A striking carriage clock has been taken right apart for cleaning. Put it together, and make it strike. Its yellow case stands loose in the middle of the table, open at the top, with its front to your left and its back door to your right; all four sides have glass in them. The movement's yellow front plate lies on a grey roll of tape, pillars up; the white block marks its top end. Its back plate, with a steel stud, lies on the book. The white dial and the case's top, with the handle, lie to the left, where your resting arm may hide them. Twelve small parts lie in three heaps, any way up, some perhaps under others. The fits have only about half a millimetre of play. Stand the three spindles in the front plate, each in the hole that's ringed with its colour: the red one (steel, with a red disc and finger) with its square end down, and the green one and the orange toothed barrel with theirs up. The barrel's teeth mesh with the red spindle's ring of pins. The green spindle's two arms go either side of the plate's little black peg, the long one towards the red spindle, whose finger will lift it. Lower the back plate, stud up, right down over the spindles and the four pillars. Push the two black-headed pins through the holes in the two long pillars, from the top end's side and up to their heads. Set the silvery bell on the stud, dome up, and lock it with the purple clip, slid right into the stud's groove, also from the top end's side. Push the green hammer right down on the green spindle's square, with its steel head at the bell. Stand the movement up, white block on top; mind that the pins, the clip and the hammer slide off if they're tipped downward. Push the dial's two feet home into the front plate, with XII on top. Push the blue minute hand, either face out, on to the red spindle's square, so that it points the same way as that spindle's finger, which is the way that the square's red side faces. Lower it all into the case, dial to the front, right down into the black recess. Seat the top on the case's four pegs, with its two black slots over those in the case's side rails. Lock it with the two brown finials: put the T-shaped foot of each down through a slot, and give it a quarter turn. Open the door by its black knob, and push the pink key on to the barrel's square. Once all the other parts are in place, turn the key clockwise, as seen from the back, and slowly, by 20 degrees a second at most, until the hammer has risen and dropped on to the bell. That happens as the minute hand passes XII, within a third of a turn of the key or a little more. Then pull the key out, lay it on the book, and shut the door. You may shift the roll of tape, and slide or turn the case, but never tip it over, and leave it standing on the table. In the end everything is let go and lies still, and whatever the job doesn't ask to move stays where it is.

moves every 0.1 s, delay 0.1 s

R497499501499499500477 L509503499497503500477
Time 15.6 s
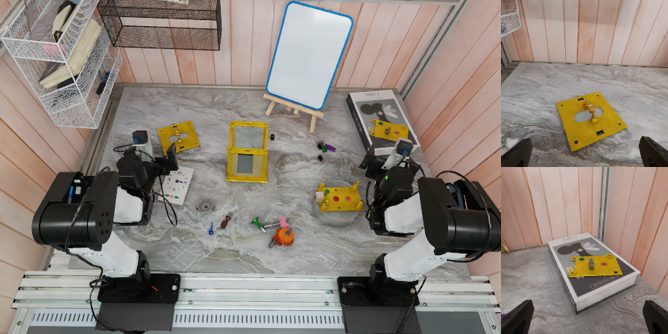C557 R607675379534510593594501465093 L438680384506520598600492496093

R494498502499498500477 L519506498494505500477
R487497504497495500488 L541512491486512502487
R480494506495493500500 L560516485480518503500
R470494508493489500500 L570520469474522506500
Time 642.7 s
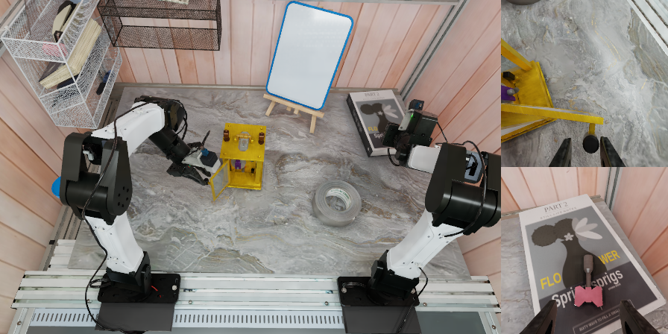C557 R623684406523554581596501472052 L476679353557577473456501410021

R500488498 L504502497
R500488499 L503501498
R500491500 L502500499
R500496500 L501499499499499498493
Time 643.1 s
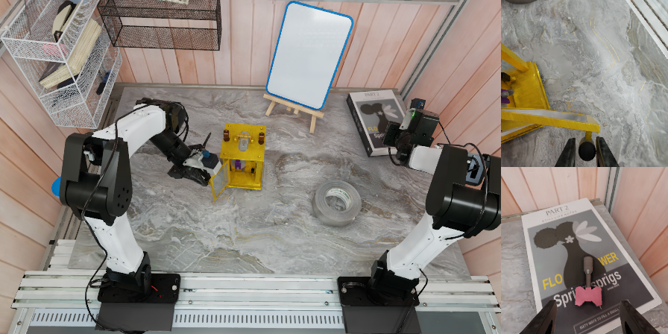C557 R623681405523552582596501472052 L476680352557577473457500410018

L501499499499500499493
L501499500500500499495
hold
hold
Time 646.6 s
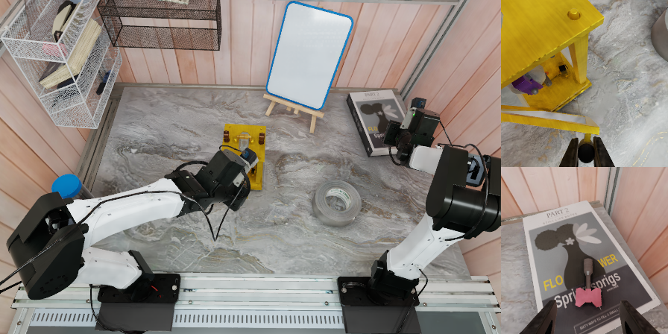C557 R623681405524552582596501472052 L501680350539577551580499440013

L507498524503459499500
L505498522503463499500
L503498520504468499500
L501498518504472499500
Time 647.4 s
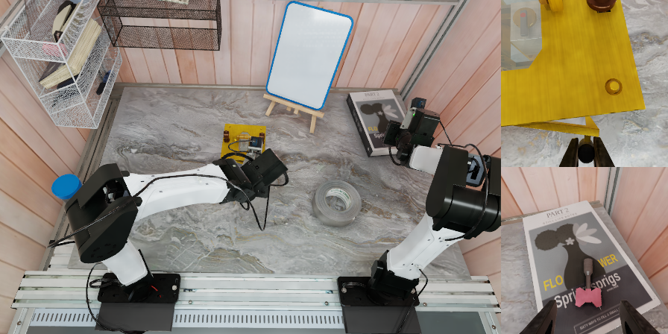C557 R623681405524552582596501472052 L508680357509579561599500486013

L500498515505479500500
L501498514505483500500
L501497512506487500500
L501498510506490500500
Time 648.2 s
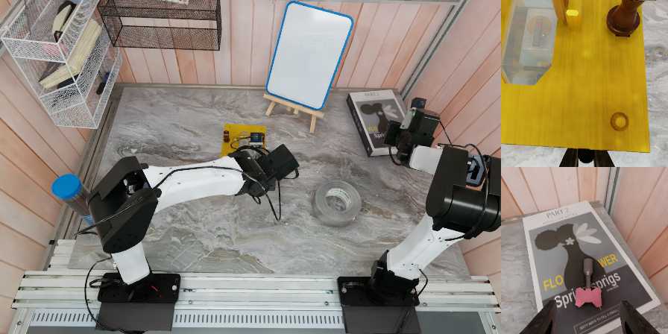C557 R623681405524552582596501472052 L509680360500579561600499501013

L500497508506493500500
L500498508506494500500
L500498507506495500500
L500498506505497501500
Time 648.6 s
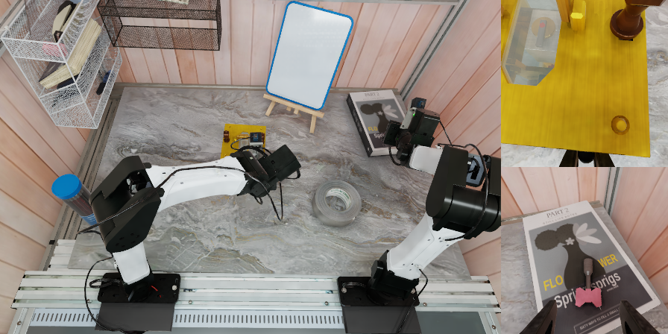C557 R623681405524552582596501472052 L509680360498578562600499505013

L500498506504498501500
L500498506503499500500
L500498505
L500498505
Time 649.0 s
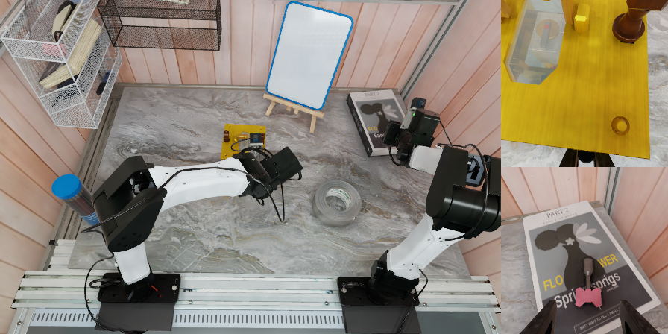C557 R623681405524552582596501472052 L509680361496577564600499507013

L500498504
L500498504
L501498503
L501498503
L501498503
L501498502
L501498502
L501498502
L501498502
L501498501
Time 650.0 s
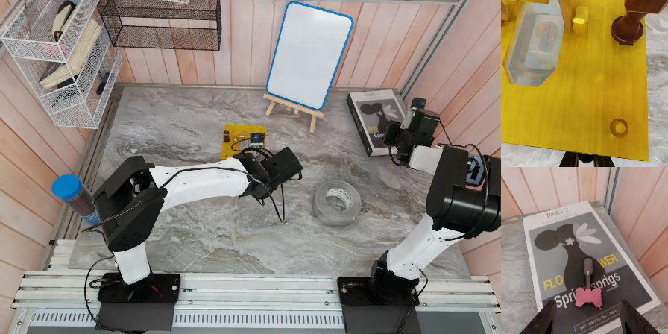C557 R623681405524552582596501472052 L509680361496576564600500507013

L501498501
L501498501
L501498501
L501498500
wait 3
L501498500500500500514
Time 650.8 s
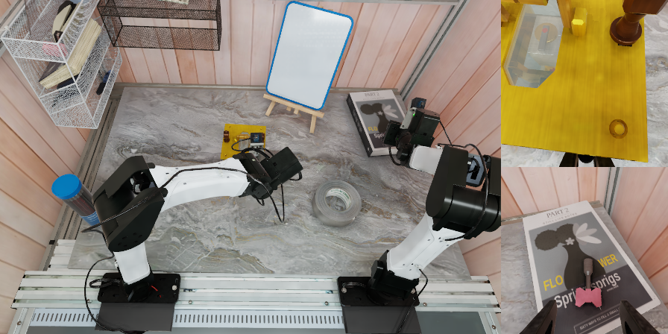C557 R623681405524552582596501472052 L509680361496576565600500507013

hold
L500499499500500500496
L496502496498500502489
L497502497498500502493
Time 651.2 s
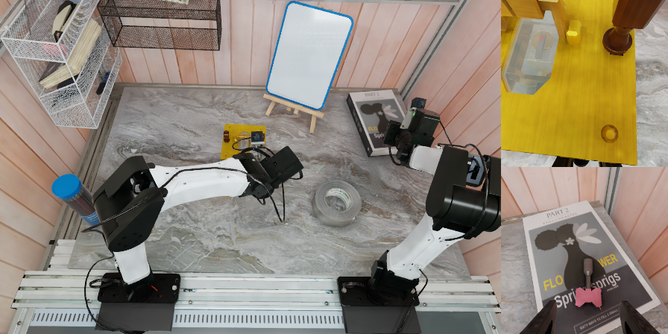C557 R623681405524552582596501472052 L509679362496575566600499507015

L500502497
L500502497
L500502497
L500502497498500500511
L500502497498500500511
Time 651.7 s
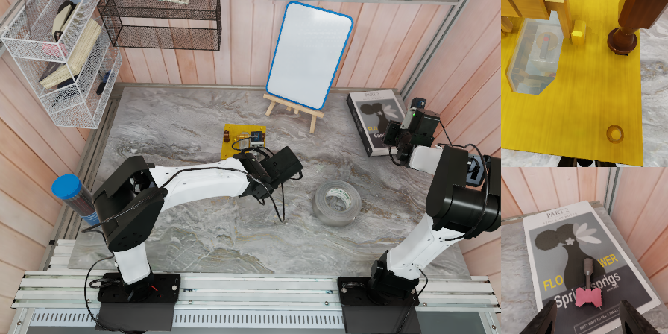C557 R623681405524552582596501472052 L509679362496575566600499507017

L499502497498500500508
L498503497
L497503498
L497502498
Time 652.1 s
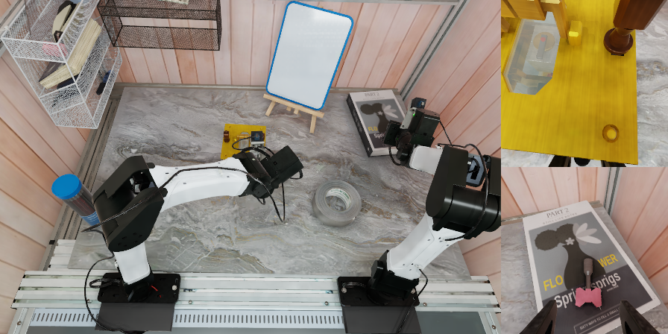C557 R623681405524552582596501472052 L510679362497575566600498507025

L497502498
L498502498
L498502498
L498501499
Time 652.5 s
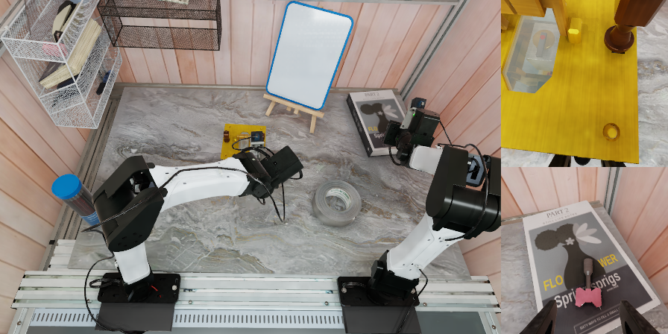C557 R623681405524552582596501472052 L510680362497576565600498507025

L498501499
hold
hold
hold
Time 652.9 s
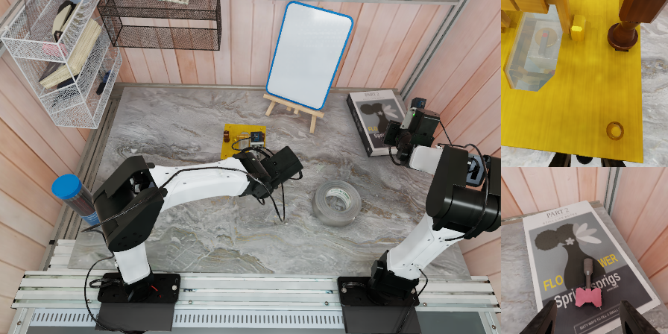C557 R623681405524552582596501472052 L509680362496576565600499507025

L500499498
L500496496
L500490491
L500484487
L502477484
L503471483
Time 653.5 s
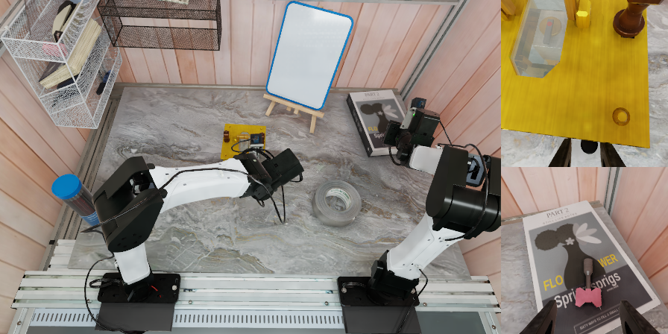C557 R623681405524552582596501472052 L509680359495577564600501507025

L501473487
L499478491
L496486496
L496489499
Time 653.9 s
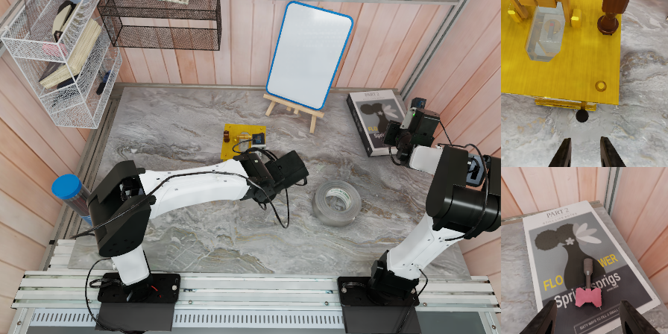C557 R623681405524552582596501472052 L510674355496578563600499507025

L497490500
L499489501
L499489501503500500500
L500489501503500500500
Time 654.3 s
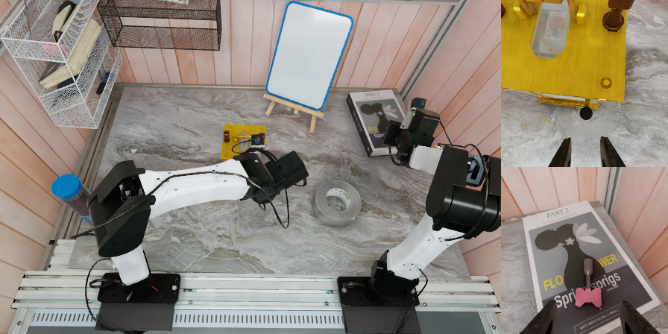C557 R623681405524552582596501472052 L509674354495578563600500507025

L500490502503500500500
L500492502
L499496501
hold
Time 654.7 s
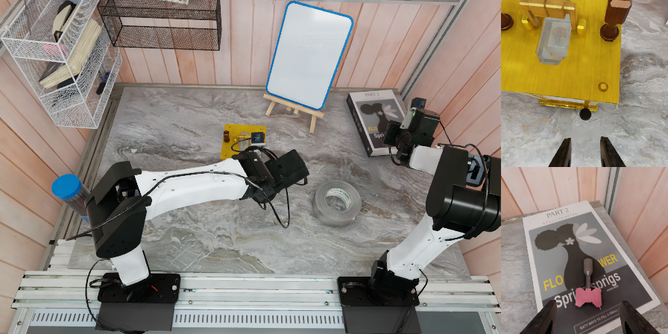C557 R623681405524552582596501472052 L509672355496576564600499507025

hold
hold
hold
hold
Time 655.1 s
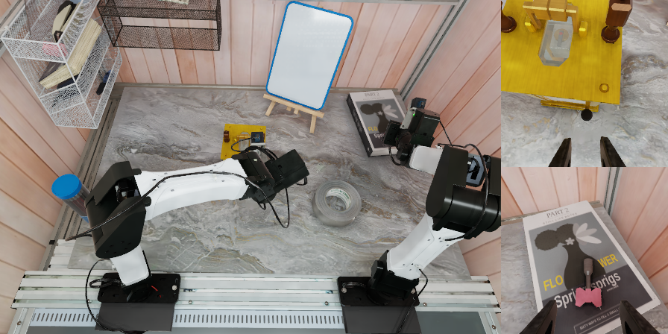C557 R623681405524552582596501472052 L509671355495576565600500508025

hold
hold
hold
hold
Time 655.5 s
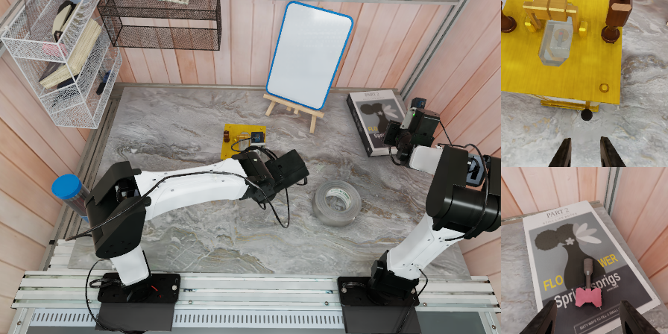C557 R623681405524552582596501472052 L509671355495576565600500508025

hold
hold
hold
hold
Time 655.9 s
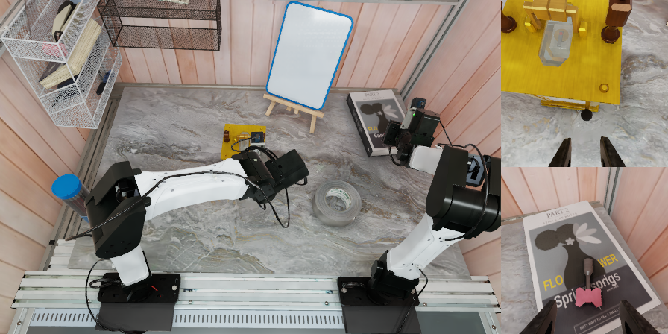C557 R623681405524552582596501472052 L509671355495576565600500508025

hold
